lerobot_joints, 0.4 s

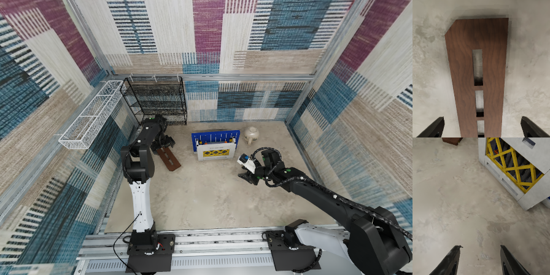R joints 20 72 39 -17 -25 -28, 279 -126 117, 40 61 -69, 84 -54 0, 46. L joints 1 136 120 -72 -1 -33, 470 310 56, 3 2 -100, 55 -83 0, 91. Camera -46 56 799, 63 -1 -77, -3 -100 -1
{"right_j1.pos": 20.0, "right_j2.pos": 71.8, "right_j3.pos": 39.1, "right_j4.pos": -16.8, "right_j5.pos": -25.3, "right_j6.pos": -27.9, "right_grip.pos": 49, "left_j1.pos": 0.6, "left_j2.pos": 135.7, "left_j3.pos": 120.4, "left_j4.pos": -72.3, "left_j5.pos": -1.0, "left_j6.pos": -33.3, "left_grip.pos": 98}

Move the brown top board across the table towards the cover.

{"right_j1.pos": 20.0, "right_j2.pos": 71.8, "right_j3.pos": 39.1, "right_j4.pos": -16.8, "right_j5.pos": -25.3, "right_j6.pos": -27.9, "right_grip.pos": 50, "left_j1.pos": 1.0, "left_j2.pos": 135.9, "left_j3.pos": 120.9, "left_j4.pos": -74.5, "left_j5.pos": 0.0, "left_j6.pos": -34.3, "left_grip.pos": 100}
